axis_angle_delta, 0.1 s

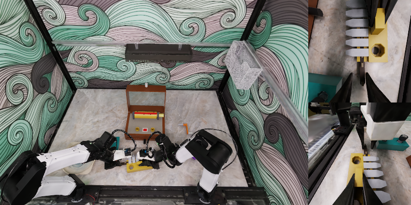R 145 13 44, -16 87 -47, 98 18 0, 14. L 157 127 29, 10 -43 -90, -98 -17 -3, 31. Camera -172 -52 900, 66 0 -75, 0 -100 1

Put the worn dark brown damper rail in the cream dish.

right gripper: 0.0
left position: -0.7 0.4 -0.9; rotation: 0.40 0.92 0.00 2.2; gripper: 3.0
